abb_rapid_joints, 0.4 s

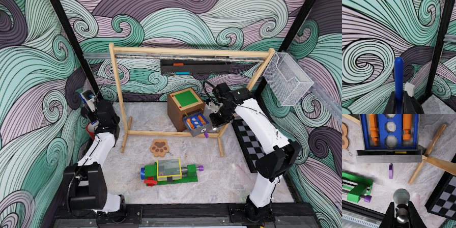R joints 22 106 115 -87 0 -3, 348 -158 245, 20 9 -98, 42 -91 1, 16. L joints 5 83 57 27 -52 1, 400 466 344, 56 83 1, 83 -56 0, 9. Camera -128 68 888, 65 0 -76, -1 -100 0
T_ROB_R: MoveAbsJ [21.6,106.0,115.2,-86.5,0.0,-3.0], vmax, fine, tool0;
T_ROB_R: g_MoveTo 16.1;
T_ROB_L: MoveAbsJ [4.7,83.0,57.2,27.4,-52.0,1.5], vmax, fine, tool0;
T_ROB_L: g_MoveTo 8.5;

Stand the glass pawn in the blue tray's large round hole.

T_ROB_R: MoveAbsJ [23.7,117.8,127.7,-86.2,1.3,2.4], vmax, fine, tool0;
T_ROB_R: g_MoveTo 11.7;
T_ROB_L: g_MoveTo 0.0;
